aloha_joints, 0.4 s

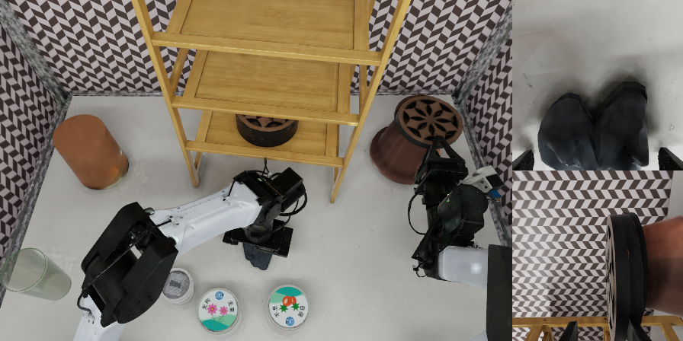R joints -8 96 28 69 -1 90, 434 -364 189, 99 -13 0, 0 0 -100, 38. L joints -47 127 95 -58 0 -34, 286 -2 17, -1 0 -100, -24 -97 0, 94. Camera 2 -8 830, 51 1 -86, 1 -100 -1
[-0.826, 2.224, 1.661, -1.010, -0.008, -0.586, 1.00, -0.141, 1.683, 0.491, 1.210, -0.010, 1.579, 0.40]

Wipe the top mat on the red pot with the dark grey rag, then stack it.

[-0.826, 2.224, 1.661, -1.010, -0.008, -0.586, 1.00, -0.141, 1.691, 0.488, 1.190, -0.011, 1.579, 0.40]
